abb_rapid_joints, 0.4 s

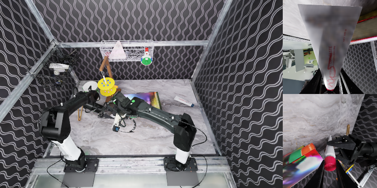R joints 57 102 92 -45 -2 -114, 253 86 203, 29 51 -81, 8 83 55, 27. L joints -8 102 71 -67 62 -72, 271 120 152, -18 -86 -48, 95 -28 15, 37. Camera -126 -70 867, 63 0 -78, -1 -100 -1
T_ROB_R: MoveAbsJ [56.7,102.0,92.3,-45.1,-2.3,-113.8], vmax, fine, tool0;
T_ROB_R: g_MoveTo 27.3;
T_ROB_L: MoveAbsJ [-7.5,101.7,71.3,-67.0,61.7,-72.3], vmax, fine, tool0;
T_ROB_L: g_MoveTo 36.8;

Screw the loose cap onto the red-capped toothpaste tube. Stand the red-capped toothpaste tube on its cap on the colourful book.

T_ROB_R: MoveAbsJ [56.8,102.9,91.5,-43.5,-2.0,-113.7], vmax, fine, tool0;
T_ROB_R: g_MoveTo 0.0;
T_ROB_L: MoveAbsJ [-7.5,101.8,71.3,-67.0,61.6,-72.2], vmax, fine, tool0;
T_ROB_L: g_MoveTo 0.0;
